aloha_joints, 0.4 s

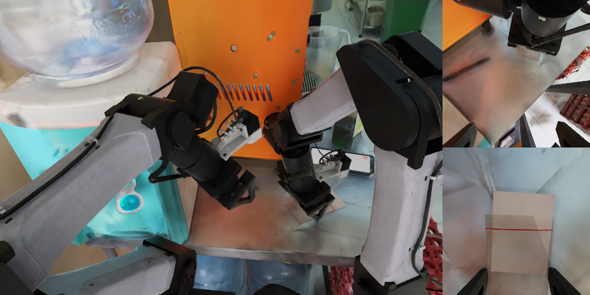R joints 27 98 52 -42 17 85, 264 -81 14, 15 -24 -96, -84 -54 0, 66. L joints -18 41 43 -60 15 22, 168 76 163, 40 -39 -83, -70 -72 0, 87. Camera -248 6 565, 78 16 -60, 14 -99 -8
[-0.320, 0.708, 0.744, -1.044, 0.260, 0.387, 0.94, 0.478, 1.713, 0.908, -0.730, 0.291, 1.478, 0.71]

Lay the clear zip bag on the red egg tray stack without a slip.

[-0.320, 0.708, 0.744, -1.044, 0.260, 0.387, 0.95, 0.469, 1.698, 0.913, -0.751, 0.307, 1.460, 0.69]
